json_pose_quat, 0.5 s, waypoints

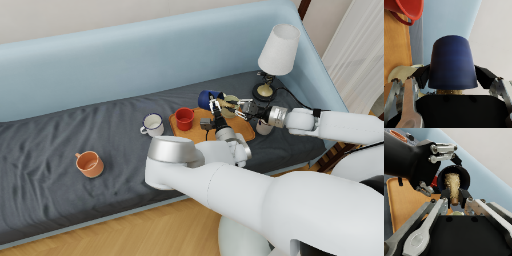R 560 80 205, 70 67 -24, 67 -50 55, 21. L 611 127 195, 99 -9 -11, 12 19 97, 88. Camera 12 406 974, 52 -17 -84, -31 -95 0
{"right": {"position": [0.560, 0.080, 0.205], "rotation": [0.047, -0.611, -0.498, -0.614], "gripper": 0.021}, "left": {"position": [0.611, 0.127, 0.195], "rotation": [0.536, 0.494, 0.556, 0.400], "gripper": 0.088}}

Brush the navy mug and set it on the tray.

{"right": {"position": [0.594, 0.113, 0.195], "rotation": [0.045, -0.609, -0.501, -0.613], "gripper": 0.000}, "left": {"rotation": [0.535, 0.494, 0.557, 0.398], "gripper": 0.048}}
